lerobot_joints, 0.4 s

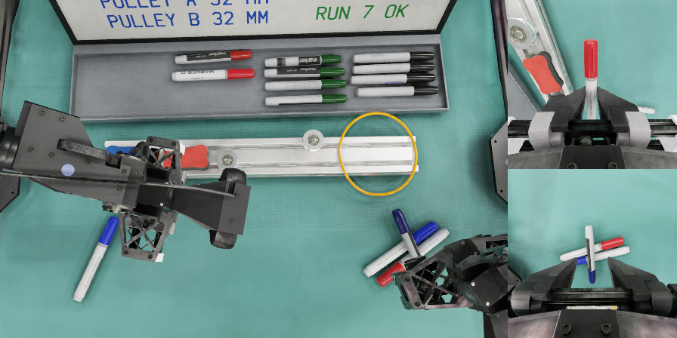R joints 34 -6 42 2 54 -76, -154 -246 81, -1 -1 -100, -32 95 -1, 46. L joints -11 7 26 1 58 -2, -62 131 82, 1 2 -100, -99 17 -1, 13. Camera -130 1 681, 20 0 -98, 0 -100 -1
{"right_j1.pos": 33.9, "right_j2.pos": -5.6, "right_j3.pos": 42.0, "right_j4.pos": 2.0, "right_j5.pos": 53.6, "right_j6.pos": -76.0, "right_grip.pos": 69, "left_j1.pos": -11.4, "left_j2.pos": 7.2, "left_j3.pos": 25.5, "left_j4.pos": 0.7, "left_j5.pos": 58.3, "left_j6.pos": -1.5, "left_grip.pos": 20}

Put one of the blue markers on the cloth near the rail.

{"right_j1.pos": 35.5, "right_j2.pos": -4.8, "right_j3.pos": 42.8, "right_j4.pos": 2.4, "right_j5.pos": 52.4, "right_j6.pos": -76.1, "right_grip.pos": 69, "left_j1.pos": -11.4, "left_j2.pos": 7.2, "left_j3.pos": 25.5, "left_j4.pos": 0.7, "left_j5.pos": 58.3, "left_j6.pos": -1.5, "left_grip.pos": 0}
